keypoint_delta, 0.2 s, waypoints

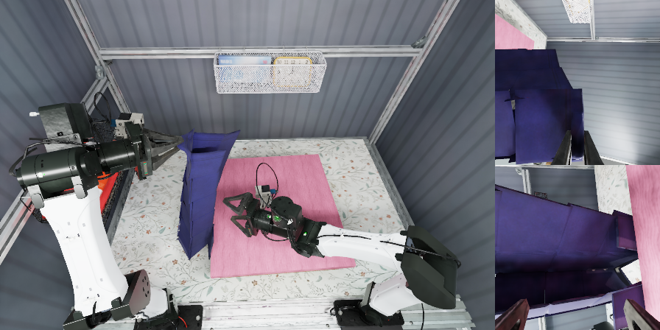R -47 651 353, -89 21 40, 19 98 -9, 92. L -146 368 357, 83 22 51, 19 -98 12, 11. Camera 882, 0 78 63, 100 0 0

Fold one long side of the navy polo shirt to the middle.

R499497501500493500499502500 L500500500498511498502489501
